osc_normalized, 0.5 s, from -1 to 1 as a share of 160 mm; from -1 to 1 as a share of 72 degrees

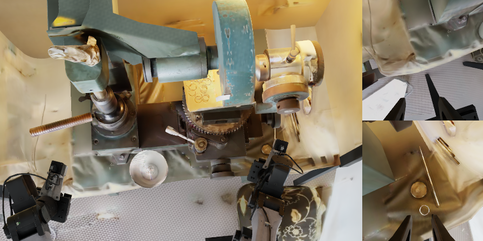R 237 -333 45, 58 -22 -78, -42 -91 -5, 28. L 184 256 148, 33 -12 -93, -33 -94 1, 45. Camera 35 -55 1367, 26 -3 -97, -10 -99 0

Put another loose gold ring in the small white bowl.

[-0.003, -0.001, 0.001, 0.000, -0.004, 0.001, 0.41, -0.001, -0.002, 0.002, 0.003, -0.002, 0.001, 0.03]
